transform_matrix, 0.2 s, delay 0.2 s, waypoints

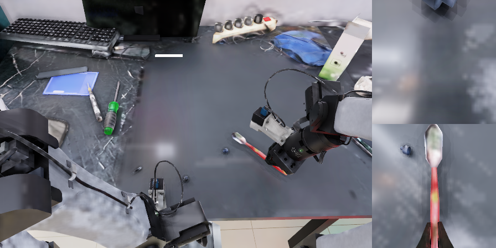R 263 -222 37, 26 28 -92, 70 -72 -2, 10. L 120 53 -48, 35 2 -94, 0 -100 -2, 33. Camera -65 0 571, 64 -3 -77, -2 -100 2
right matrix: 0.670 0.696 0.258 0.263 0.637 -0.718 0.281 -0.222 0.381 -0.024 -0.924 0.037; gripper: 0.010
left matrix: 0.937 -0.002 0.349 0.120 -0.009 -1.000 0.016 0.053 0.348 -0.018 -0.937 -0.048; gripper: 0.033

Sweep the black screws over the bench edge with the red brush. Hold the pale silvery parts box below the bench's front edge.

right matrix: 0.682 0.671 0.290 0.265 0.615 -0.741 0.268 -0.221 0.395 -0.004 -0.919 0.036; gripper: 0.005
left matrix: 0.940 -0.011 0.342 0.120 -0.015 -1.000 0.010 0.053 0.341 -0.014 -0.940 -0.048; gripper: 0.000
